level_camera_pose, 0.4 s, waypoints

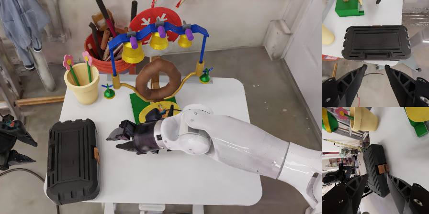R -108 754 386, -80 57 16, 56 82 -11, 40. L -333 766 354, 42 91 8, 17 1 -99, 50. Camera 868, 3 83 56, 100 -3 0
R473689347420557516556582489040 L417691338542591508517501401050

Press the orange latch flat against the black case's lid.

done
